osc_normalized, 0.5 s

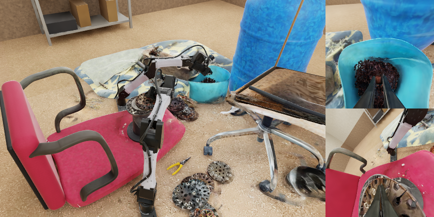R 124 69 334, -47 79 -40, 77 15 -62, 0. L 664 357 230, 83 16 -53, 17 -98 -2, 14. Camera -88 -1002 1112, 21 75 -63, 96 -27 0

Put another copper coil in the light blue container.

[0.000, 0.000, 0.000, 0.000, 0.000, 0.000, 1.00, 0.070, 0.011, -0.382, -0.025, 0.116, -0.002, 1.00]
